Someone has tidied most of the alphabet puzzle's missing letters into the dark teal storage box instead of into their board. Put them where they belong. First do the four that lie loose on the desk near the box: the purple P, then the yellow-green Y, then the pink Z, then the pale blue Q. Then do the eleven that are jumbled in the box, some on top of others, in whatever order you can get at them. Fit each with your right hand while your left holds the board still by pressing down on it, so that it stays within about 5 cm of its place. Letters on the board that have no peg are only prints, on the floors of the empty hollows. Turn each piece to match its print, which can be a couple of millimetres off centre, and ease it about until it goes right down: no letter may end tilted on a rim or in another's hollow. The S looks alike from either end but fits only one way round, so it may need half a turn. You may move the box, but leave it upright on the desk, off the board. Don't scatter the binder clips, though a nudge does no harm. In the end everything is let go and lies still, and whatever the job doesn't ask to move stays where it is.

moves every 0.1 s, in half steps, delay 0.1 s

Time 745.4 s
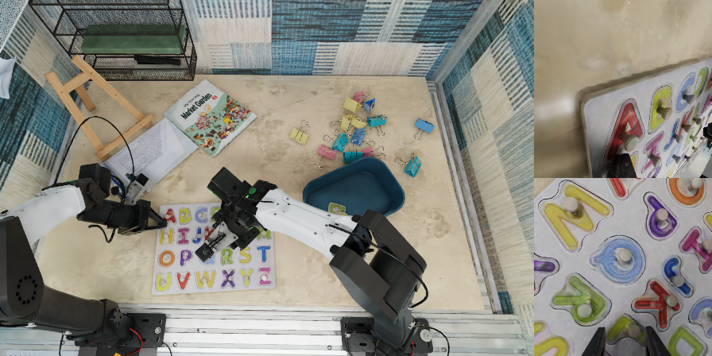C566 R463691291451586484433474569028 L427693304564576505576435505000

R495480516506502506500 L481526489495500516500
R498498510 L481526489495500516500
R502506506 L481526489495500516500
R500506504 L481526489495500516500
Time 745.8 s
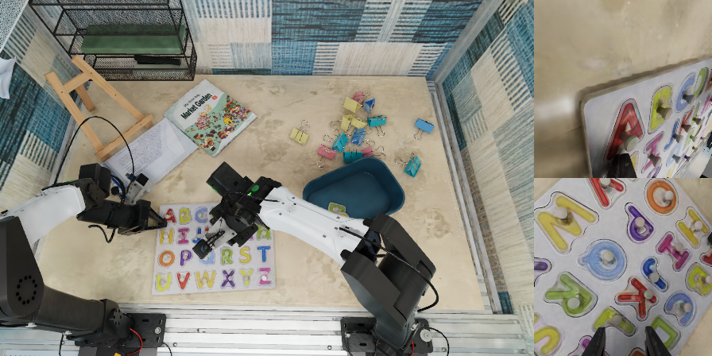C566 R462686293448584487434469569028 L427693304564576505576435505000

R502506502 L481526489495500516500
R502506502 L481526489495500516500
R502506500 L481526489495500516500
R502506500 L481526489495500516500
R502506500 L481526489495500516500
R502506500 L481526489495500516500
R502506500 L481526489495500516500
R502506498 L481526489495500516500
R502506498 L481526489495500516500
R502504498 L481526489495500516500
L481526489495500516500
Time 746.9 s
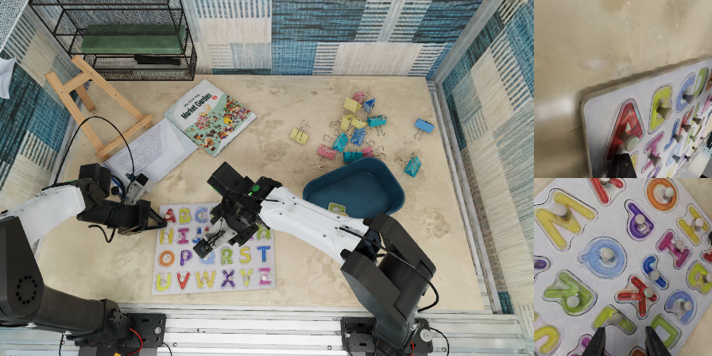C566 R462686293448585488434469569028 L427693304564576505576435505000

L481526489495500516500
R502474500498502496491 L481526489495500516500
R506446500496504492491 L481526489495500516500
R536416504495510486495 L481526489495500516500
R568396507493514480500 L481526489495500516500
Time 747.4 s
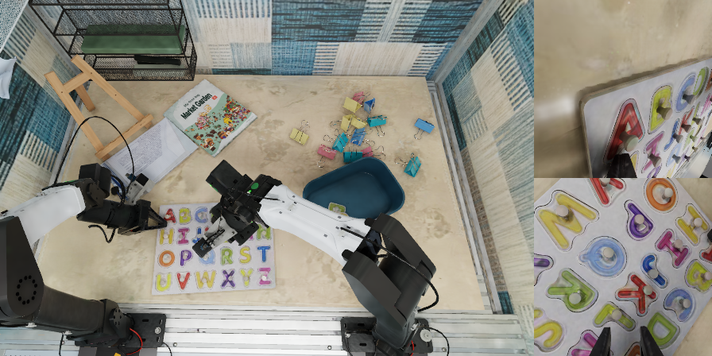C566 R463684294449585488434471569020 L427693304564576505576435505000

R598416502491516478500 L481526489495500516500
R608436499491514478500 L481526489495500516500
R608462493489512478500 L481526489495500516500
R578482488491504482500 L481526489495500516500
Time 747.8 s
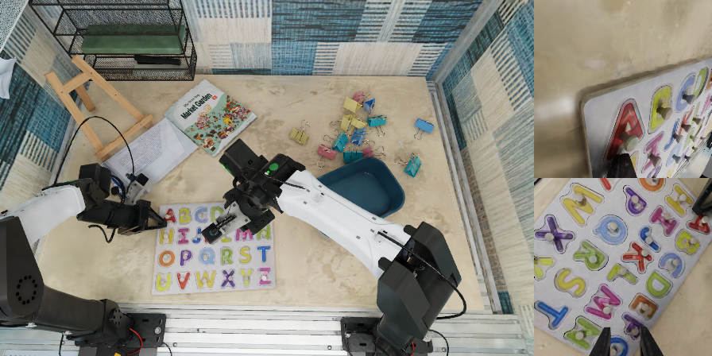C566 R474672297455589490439477576020 L427693304564576505576435505000

R577492486491504482500 L481526489495500516500
R583496486491504482500 L481526489495500516500
R598492490491506480500 L481526489495500516500
R576488493493504486500 L481526489495500516500
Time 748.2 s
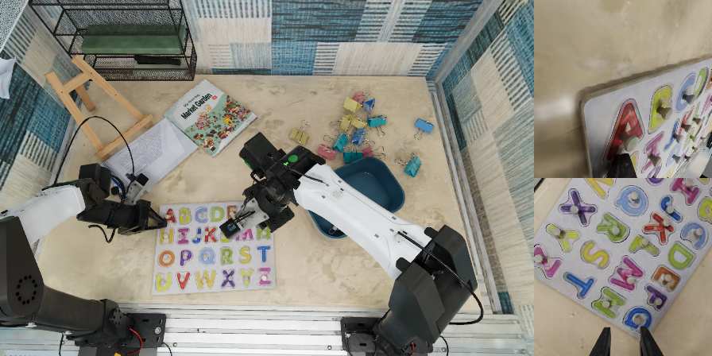C566 R486672298462592489441485579020 L427693304564576505576435505000

R576488491493502486500 L481526489495500516500
R582492488491502484500 L481526489495500516500
R596494488489504482500 L481526489495500516500
R576492489491502486500 L481526489495500516500
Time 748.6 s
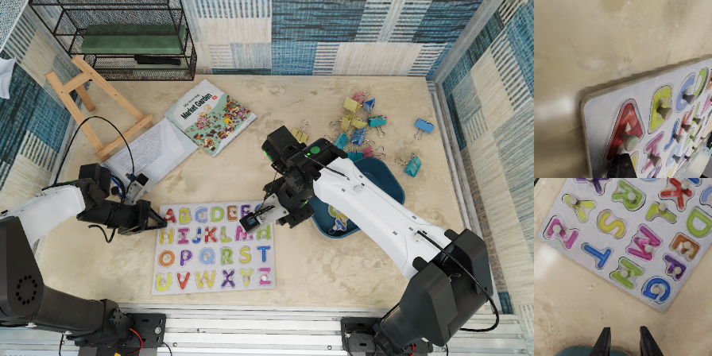C566 R498671299467594488444491582020 L427693304564576505576435505000

R575490485491500486500 L481526489495500516500
R579490484491500484500 L481526489495500516500
R595492486489504482500 L481526489495500516500
R575490487489502486500 L481526489495500516500
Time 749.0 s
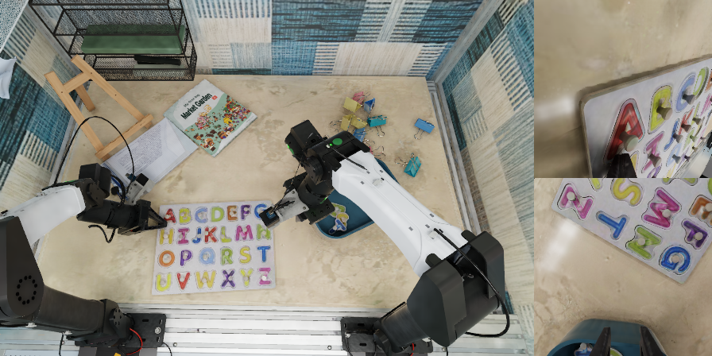C566 R509671301472595487447496585020 L427693304564576505576435505000

R575494483489502486500 L481526489495500516500
R577498480487500487500 L481526489495500516500
R585500480487502485500 L481526489495500516500
R575498483489502486500 L481526489495500516500
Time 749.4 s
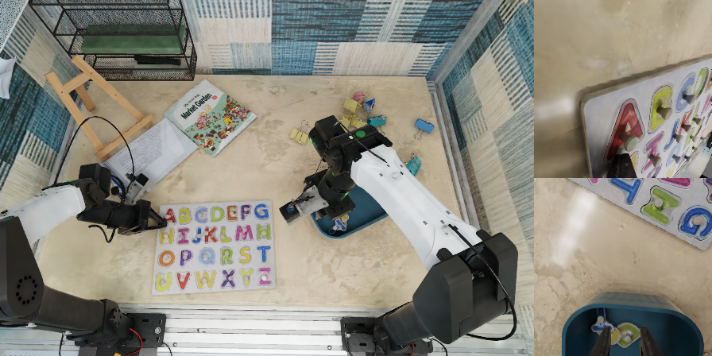C566 R521672302477596485451502587020 L427693304564576505576435505000

R557506479489498488500 L481526489495500516500
R541510478490496490500 L481526489495500516500
R537514478490498490500 L481526489495500516500
R533514482490500490500 L481526489495500516500
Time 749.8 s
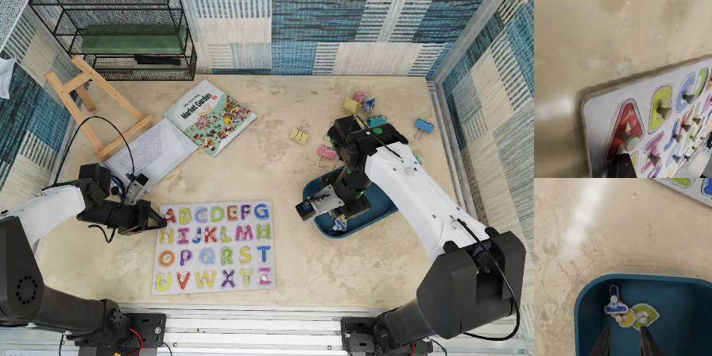C566 R529674303481597483454507588020 L427693304564576505576435505000

R527514485492500492500 L481526489495500516500
R521514487492498494500 L481526489495500516500
R520514489492498494500 L481526489495500516500
R518514491492498494500 L481526489495500516500
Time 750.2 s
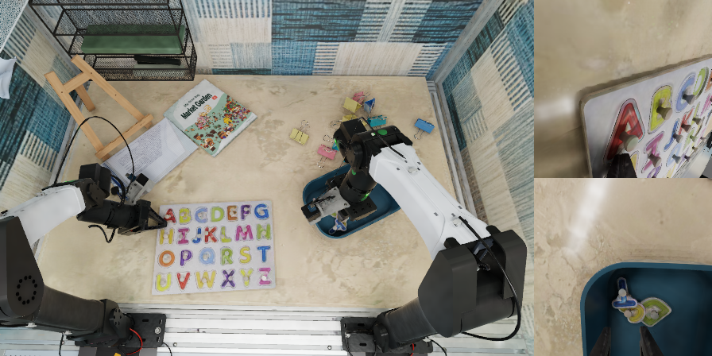C566 R533676302484597482455509589020 L427693304564576505576435505000

R518516491492498494500 L481526489495500516500
R516516489492498494500 L481526489495500516500
R513512487492498496500 L481526489495500516500
R510508490492498496500 L481526489495500516500
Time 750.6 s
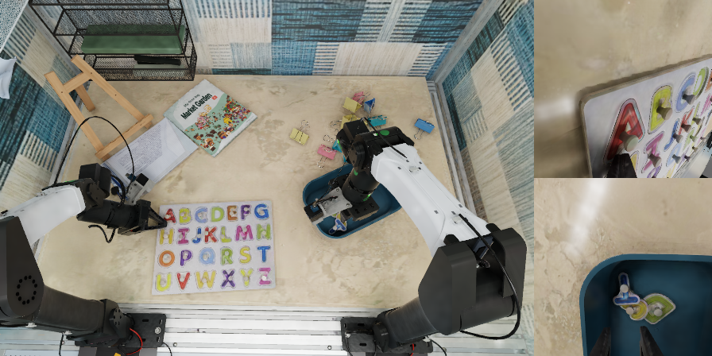C566 R535678302485597481456510589020 L427693304564576505576435505000

R506506490492498498500 L481526489495500516500
R505506488492498498500 L481526489495500516500
R503506488492498498500 L481526489495500516500
R503504488492498498500 L481526489495500516500
R503504488492498498500 L481526489495500516500
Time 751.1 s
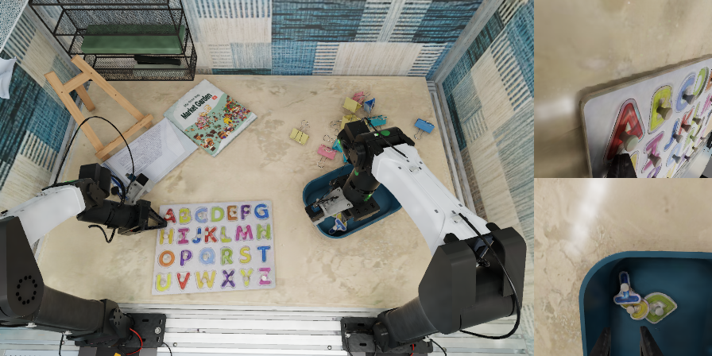C566 R535678302485597481456511589020 L427693304564576505576435505000

R503502488494498498500 L481526489495500516500
R504500490 L481526489495500516500
R504498492 L481526489495500516500
R502498494 L481526489495500516500
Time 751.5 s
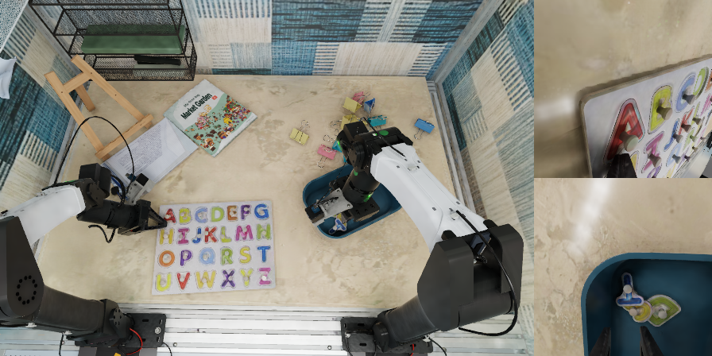C566 R535679301486597479455513589020 L427693304564576505576435505000

R502498496 L481526489495500516500
L481526489495500516500
L481526489495500516500
L481526489495500516500
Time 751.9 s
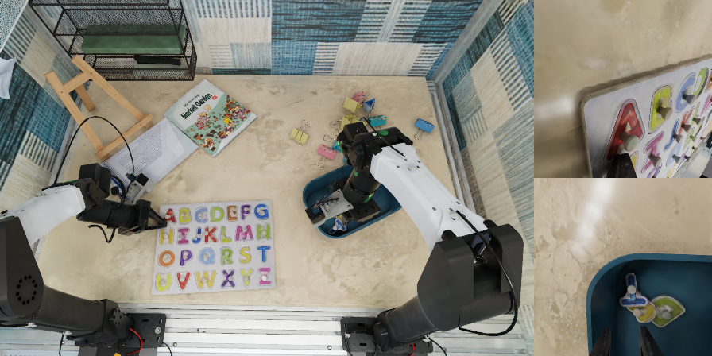C566 R536679301486597478455514588020 L427693304564576505576435505000

L481526489495500516500
R496526498504496504500 L481526489495500516500
R496548496504492508500 L481526489495500516500
R492560500508490510500 L481526489495500516500
R487552515515492513500 L481526489495500516500
R483542523517492515500 L481526489495500516500
